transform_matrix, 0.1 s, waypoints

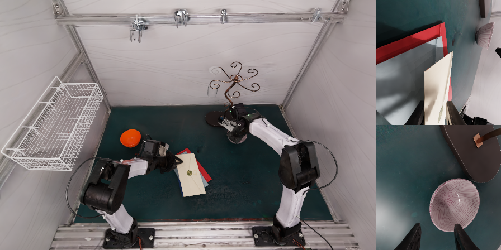R 442 -181 106, 41 -1 -91, 67 -67 31, 42. L 318 108 47, 28 -74 -61, 15 -59 79, 24. Camera -122 63 883, 64 0 -77, -1 -100 -1
right matrix: 0.615 0.674 0.408 0.442 0.743 -0.670 -0.013 -0.181 0.264 0.311 -0.913 0.106; gripper: 0.042
left matrix: 0.948 0.149 0.281 0.318 0.313 -0.590 -0.744 0.108 0.055 0.794 -0.606 0.047; gripper: 0.024

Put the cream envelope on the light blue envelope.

right matrix: 0.618 0.674 0.406 0.441 0.740 -0.673 -0.010 -0.181 0.266 0.306 -0.914 0.105; gripper: 0.041
left matrix: 0.938 0.174 0.299 0.322 0.343 -0.588 -0.733 0.110 0.049 0.790 -0.611 0.042; gripper: 0.025
